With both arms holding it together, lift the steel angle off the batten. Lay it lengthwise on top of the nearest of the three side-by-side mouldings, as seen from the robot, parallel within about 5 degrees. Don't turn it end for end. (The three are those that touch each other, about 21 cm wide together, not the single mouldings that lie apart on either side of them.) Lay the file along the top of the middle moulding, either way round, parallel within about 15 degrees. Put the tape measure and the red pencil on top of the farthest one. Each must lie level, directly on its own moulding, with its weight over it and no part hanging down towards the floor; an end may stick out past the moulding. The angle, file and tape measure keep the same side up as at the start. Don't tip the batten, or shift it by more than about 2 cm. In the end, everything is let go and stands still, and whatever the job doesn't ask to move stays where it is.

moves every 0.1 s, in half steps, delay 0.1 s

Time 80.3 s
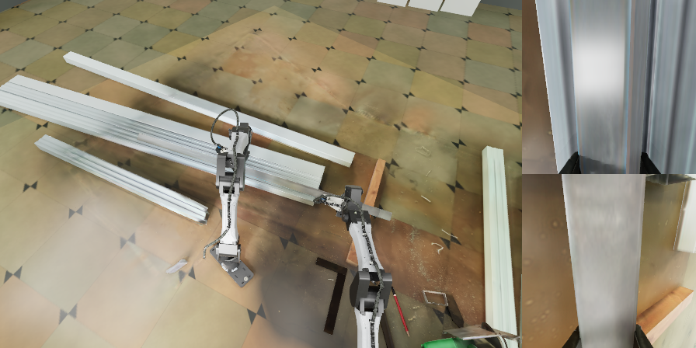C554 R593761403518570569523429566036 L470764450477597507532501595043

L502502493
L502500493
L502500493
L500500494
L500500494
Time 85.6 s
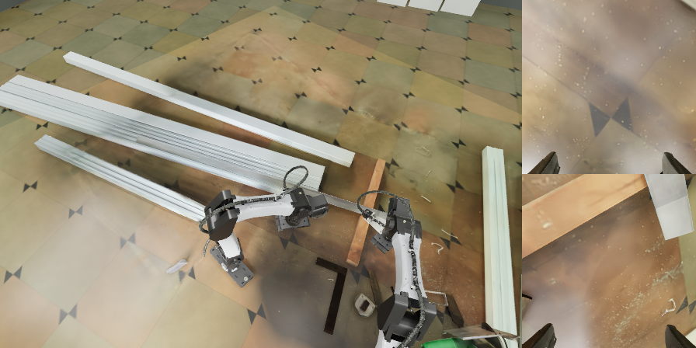C554 R622743354531592524570461560083 L531748369494596528598500520077

R511482452495518510505 L565514446515528502500
R509484451494518511500 L569510448517528501500
R508488452492518512500 L573506446517528498505
R508490452492518512500 L575508445517528498505
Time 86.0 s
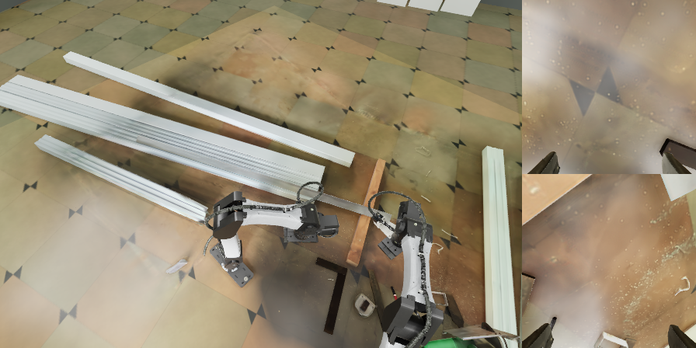C554 R627742347530594516578466553087 L539750358497595530600502503078

R508488455495518513500 L573510444514528498500
R507484458497518514505 L572510442516528496500
R507484458497518514505 L572510442516530496500
R506482456497516514500 L572510439516532496500
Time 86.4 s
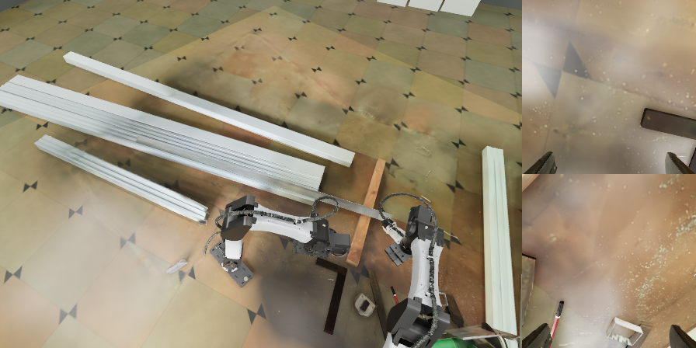C554 R632744340526596508585473545090 L549751347503595532599502487081

R506480459498516513500 L573510438516532496500
R506478459499516514500 L573512438516534496500
R505478461499516514500 L572514437516534496500
R507476461501518513500 L572514437516536496500
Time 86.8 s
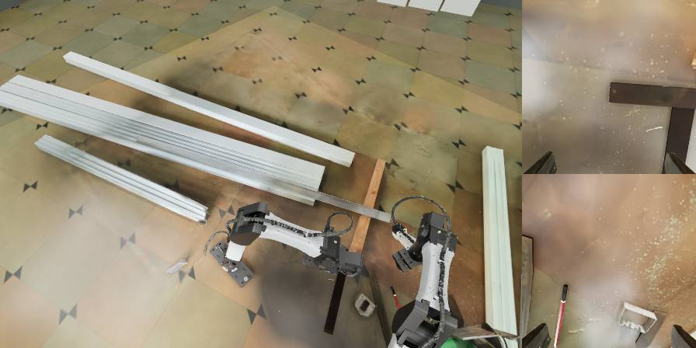C554 R637744332521598502591480537091 L558752336509594532596501472081

R507476461501518513500 L572514434516536496500
R506476462501516513500 L572514434516536494500
R506476462499516514500 L574516432516536494500
R506478462501516516500 L572518431516536494500
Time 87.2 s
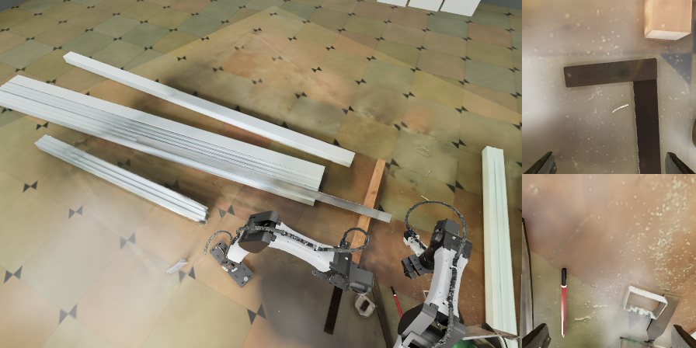C554 R642744325515599497595486527091 L568753324516594532590500456081

R504480463501516516500 L575518431516536494500
R503490462498514515500 L574524432514534495500
R503490462499512514500 L574528432514532495500
R501490466501510513500 L571530438516528496500
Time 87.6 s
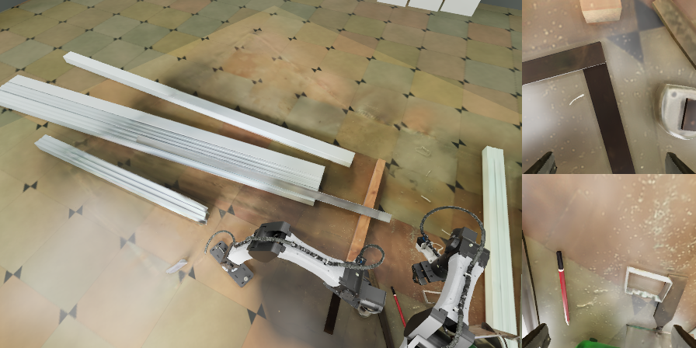C554 R646743318509599495598492517091 L578754313523593530581499442081

R495490477501506510500 L553528454516520496500
R492492480500502508500 L543530464514514498500
R488492484501498507500 L535532473514510498500
R488492484501498507500 L536532475514508498500
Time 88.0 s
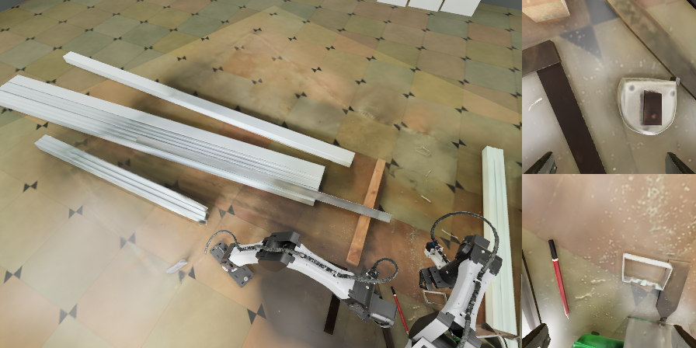C554 R650743314506600495599495511091 L586757306527592528576498435081

R488492484501496504500 L529534476514506501500
R488490487501494504500 L524532478514506501500
R486488491503492503500 L519530482514506501500
R487488495503492503500 L515530484514506501500
